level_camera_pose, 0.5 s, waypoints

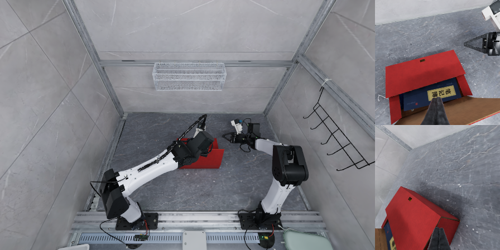R 238 784 560, -79 42 45, 61 66 44, 0. L 70 640 414, 27 65 71, 95 -6 -30, 0. Camera 889, 1 77 64, 100 -1 0
R559696390421542545561566544000 L517660354527565571595494470000

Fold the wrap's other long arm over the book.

L519669356530564571594492468000
